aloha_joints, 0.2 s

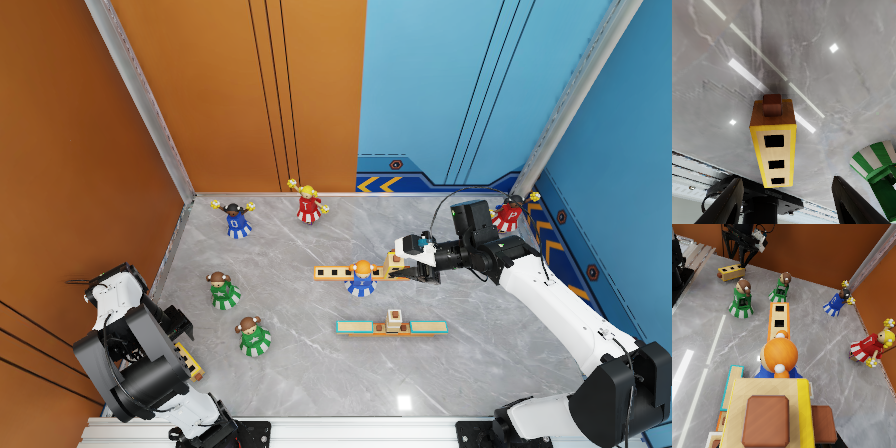R joints 19 82 71 -37 -50 -60, 295 -65 253, 16 86 -48, 96 -1 29, 43. L joints 39 91 63 -74 5 -8, 176 432 77, -12 -20 -97, 74 -67 5, 64. Camera -122 63 883, 64 0 -77, 0 -100 0
[0.683, 1.594, 1.091, -1.292, 0.079, -0.136, 0.68, 0.334, 1.425, 1.245, -0.646, -0.873, -1.045, 0.46]

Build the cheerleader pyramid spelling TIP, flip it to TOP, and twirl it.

[0.682, 1.610, 1.094, -1.308, 0.041, -0.155, 0.68, 0.334, 1.425, 1.245, -0.646, -0.873, -1.045, 0.00]
